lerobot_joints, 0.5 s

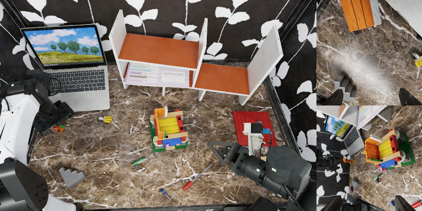R joints 39 34 46 -39 -4 63, 183 -139 270, 64 60 -47, -3 -60 -80, 73. L joints 11 99 88 -75 -5 -31, 321 386 162, 7 10 -99, 69 -73 -2, 76. Camera 22 40 818, 49 -2 -87, -3 -100 1
{"right_j1.pos": 39.5, "right_j2.pos": 34.4, "right_j3.pos": 46.1, "right_j4.pos": -39.3, "right_j5.pos": -3.6, "right_j6.pos": 63.3, "right_grip.pos": 75, "left_j1.pos": 11.3, "left_j2.pos": 98.6, "left_j3.pos": 88.2, "left_j4.pos": -74.9, "left_j5.pos": -5.1, "left_j6.pos": -31.3, "left_grip.pos": 79}

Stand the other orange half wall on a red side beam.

{"right_j1.pos": 39.5, "right_j2.pos": 34.4, "right_j3.pos": 46.1, "right_j4.pos": -39.3, "right_j5.pos": -3.6, "right_j6.pos": 63.3, "right_grip.pos": 76, "left_j1.pos": 16.0, "left_j2.pos": 106.8, "left_j3.pos": 98.0, "left_j4.pos": -71.3, "left_j5.pos": -8.7, "left_j6.pos": -35.7, "left_grip.pos": 80}
